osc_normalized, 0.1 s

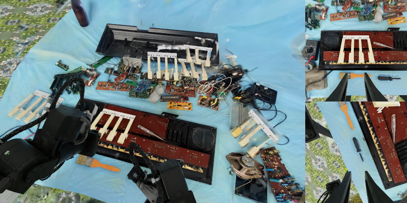R 181 -59 143, 13 34 -93, 93 -36 0, 31. L 287 179 172, 51 1 -86, 3 -100 1, 36. Camera 183 -49 682, 47 13 -87, 26 -97 0

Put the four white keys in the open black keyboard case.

done
